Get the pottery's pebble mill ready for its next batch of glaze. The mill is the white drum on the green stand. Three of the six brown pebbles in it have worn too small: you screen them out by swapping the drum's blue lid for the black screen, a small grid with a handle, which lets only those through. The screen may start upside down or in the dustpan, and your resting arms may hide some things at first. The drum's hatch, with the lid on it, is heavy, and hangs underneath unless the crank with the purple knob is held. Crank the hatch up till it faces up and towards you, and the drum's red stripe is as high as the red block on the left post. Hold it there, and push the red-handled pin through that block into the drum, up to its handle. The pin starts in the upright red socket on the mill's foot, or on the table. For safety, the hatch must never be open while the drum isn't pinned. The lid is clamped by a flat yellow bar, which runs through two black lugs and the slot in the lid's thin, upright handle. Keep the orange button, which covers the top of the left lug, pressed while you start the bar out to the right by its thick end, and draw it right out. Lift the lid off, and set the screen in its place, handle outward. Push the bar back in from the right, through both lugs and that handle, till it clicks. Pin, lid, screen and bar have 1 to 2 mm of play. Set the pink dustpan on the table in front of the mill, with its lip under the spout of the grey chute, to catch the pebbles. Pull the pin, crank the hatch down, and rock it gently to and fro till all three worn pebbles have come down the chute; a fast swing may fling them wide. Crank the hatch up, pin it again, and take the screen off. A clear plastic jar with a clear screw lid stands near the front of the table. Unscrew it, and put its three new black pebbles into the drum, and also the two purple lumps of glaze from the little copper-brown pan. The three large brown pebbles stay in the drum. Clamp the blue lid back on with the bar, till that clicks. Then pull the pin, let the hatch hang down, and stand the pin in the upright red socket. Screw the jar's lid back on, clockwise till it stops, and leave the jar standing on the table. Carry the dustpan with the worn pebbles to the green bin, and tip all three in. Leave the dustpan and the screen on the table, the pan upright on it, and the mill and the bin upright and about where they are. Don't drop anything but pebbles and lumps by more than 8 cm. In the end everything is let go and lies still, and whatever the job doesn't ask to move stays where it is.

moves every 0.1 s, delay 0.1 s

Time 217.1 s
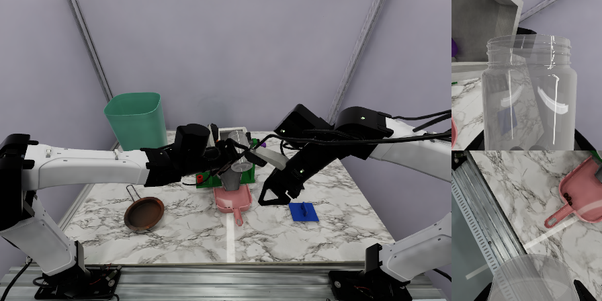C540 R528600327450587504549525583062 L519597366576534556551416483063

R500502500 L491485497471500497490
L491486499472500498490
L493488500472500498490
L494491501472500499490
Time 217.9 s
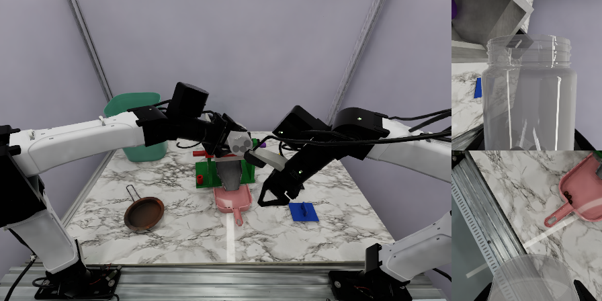C540 R528600327451587503549525583062 L517586369580549535543413525063

L494496503472501499490
L494497502471501499490
L494500503471501499490
L494500503471501500490
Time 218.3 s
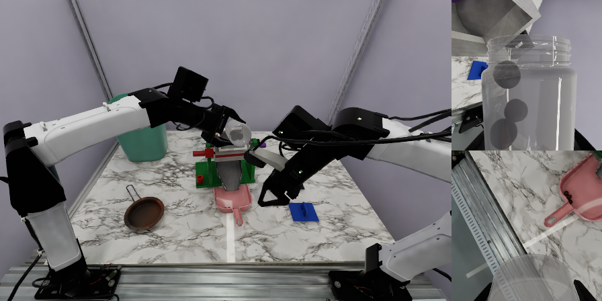C540 R528601327451587503549525583062 L517583372582553523539420545063

L494500502473501500490
L494501501474502500490
L494504496480502501490
L494507494485501502490
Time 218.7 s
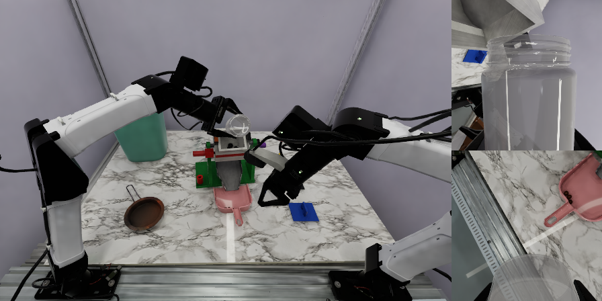C540 R528601327451587503549525583062 L516580376584553511537429560063

L495508492490501503490
L496506493493500503490
L496504495495500502490
L497504496496500502490
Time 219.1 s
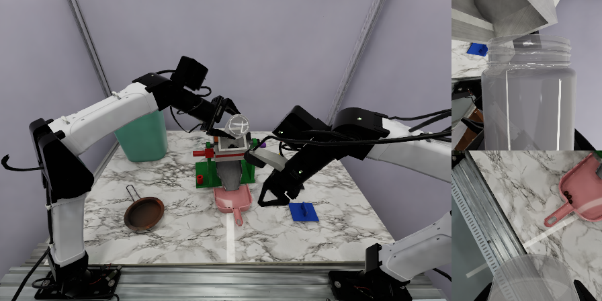C540 R528601327451587503549525583062 L516581375584554507538434565063

L497503497496500502490
L498502499
hold
L499502501
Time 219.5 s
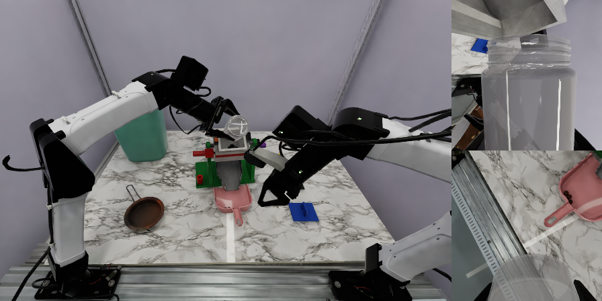C540 R528601327451587503549525583062 L515582373583556505539436567063

L499502501
hold
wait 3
L501505496510500501490
L502509491519499502490
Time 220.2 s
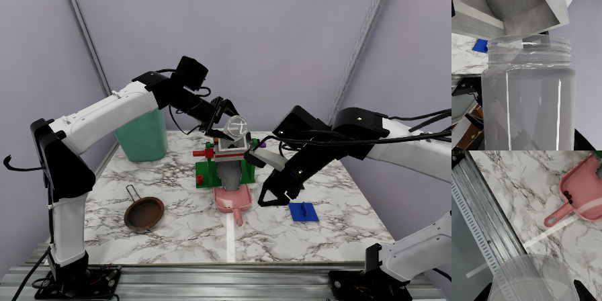C540 R528601327451587503549525583062 L515582374583556504539437567063

L503514485533499504490
L505504479547500504490
L507498479555501503490
L507504483557500504490
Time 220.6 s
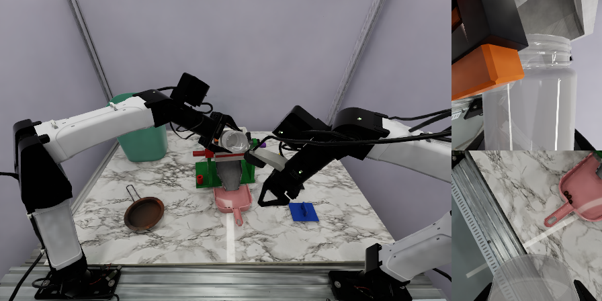C540 R528601327451587503549525583062 L514591369578559518544426552063

L506510491558499504490
L505508501560497503490
L504496506562496501490
L504485506564497499490
